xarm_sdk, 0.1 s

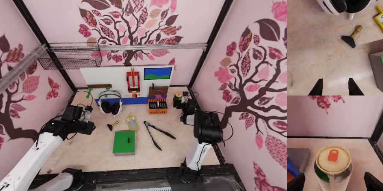R 502 -385 109, 97 2 -25, 2 -100 0, 91. L 259 244 172, 45 -12 -88, -26 -97 0, 38. Camera -73 -51 817, 66 -4 -75, -5 -100 1
right.set_servo_cartesian([501.6, -385.4, 109.2, 179.2, -75.7, 2.2])
right.set_gripper_position(836)
left.set_servo_cartesian([258.7, 244.0, 172.0, -180.0, -28.0, -15.1])
left.set_gripper_position(346)

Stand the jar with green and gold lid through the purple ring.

right.set_servo_cartesian([515.2, -383.6, 100.7, 180.6, -75.0, 0.5])
right.set_gripper_position(846)
left.set_servo_cartesian([258.8, 244.0, 172.0, -180.0, -28.0, -15.1])
left.set_gripper_position(356)
